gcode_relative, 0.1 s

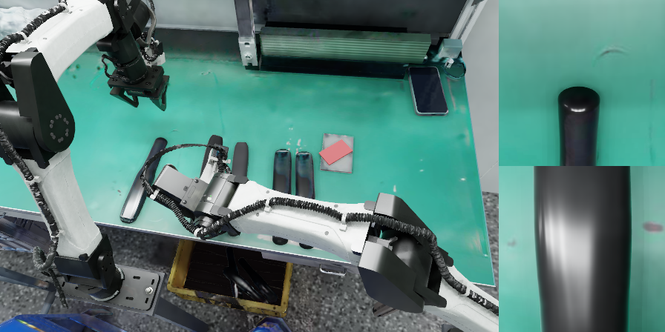R 198 214 52, 47 35 -81, 5 -93 -37, 32. L 378 375 125, -2 0 -100, -3 -100 0, 65. Camera -83 -2 717, 48 17 -86, 19 -98 -9

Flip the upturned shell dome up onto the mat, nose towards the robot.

T1 G91 G1 X-0.5 Y-1.4 Z-1.7 A-0.3 B0.1 C0.1 S0.0
T2 G91 G1 X0.0 Y-0.6 Z0.2 A0.0 B0.0 C0.0 S65.0
